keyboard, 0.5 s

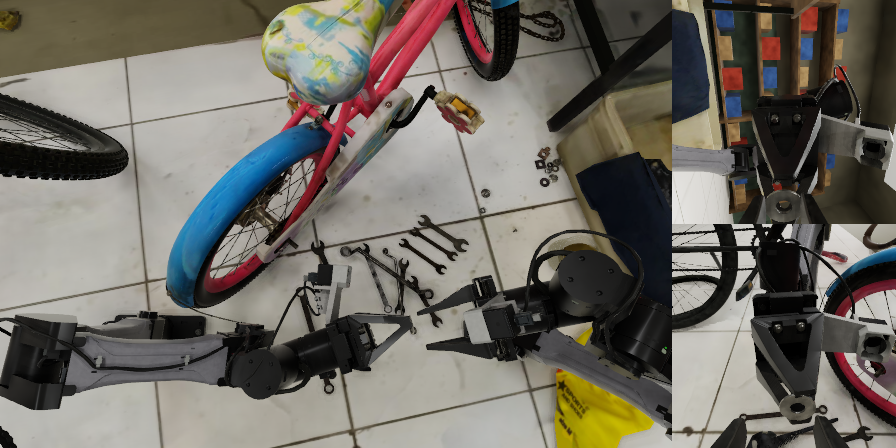R 133 512 -31, -94 28 -21, -21 3 98, 41. L 96 523 -26, 91 -25 33, -25 -97 -5, 22. Camera 881, 1 98 21, 100 -1 0

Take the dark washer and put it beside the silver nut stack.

R> a7 f2 s2 L> x5
